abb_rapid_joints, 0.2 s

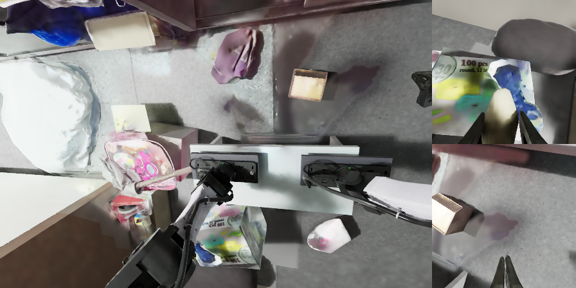R joints -49 121 51 -22 -29 -64, 255 -344 222, 37 33 -87, 30 -93 -23, 0. L joints 135 90 46 -25 -46 -57, -301 307 381, -69 -33 -64, -38 92 -6, 36. Camera 280 -3 958, -27 29 -92, -7 -96 -28
T_ROB_R: MoveAbsJ [-49.2,120.9,51.5,-21.8,-29.2,-64.1], vmax, fine, tool0;
T_ROB_R: g_MoveTo 0.0;
T_ROB_L: MoveAbsJ [134.8,89.8,45.8,-25.1,-45.7,-57.1], vmax, fine, tool0;
T_ROB_L: g_MoveTo 35.9;

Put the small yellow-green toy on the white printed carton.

T_ROB_R: g_MoveTo 0.4;
T_ROB_L: MoveAbsJ [143.1,87.5,41.2,-25.7,-52.0,-66.2], vmax, fine, tool0;
T_ROB_L: g_MoveTo 31.8;
